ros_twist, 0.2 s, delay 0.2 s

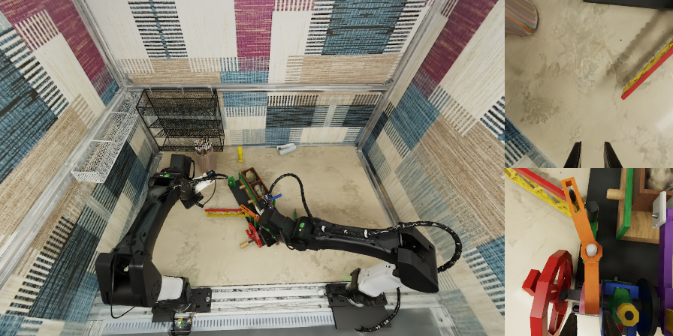R 214 2 122, 50 33 -80, 54 -84 -1, 22. L 322 273 188, 39 -4 -92, -76 -57 -30, 18. Camera -111 61 889, 62 -2 -78, -3 -100 0

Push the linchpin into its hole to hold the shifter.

right_twist: {linear: {x: -0.001, y: -0.001, z: -0.002}, angular: {x: 0.00, y: 0.00, z: 0.00}}
right_gripper: {position: 0.022}
left_twist: {linear: {x: 0.000, y: 0.000, z: 0.000}, angular: {x: 0.00, y: 0.00, z: 0.00}}
left_gripper: {position: 0.018}
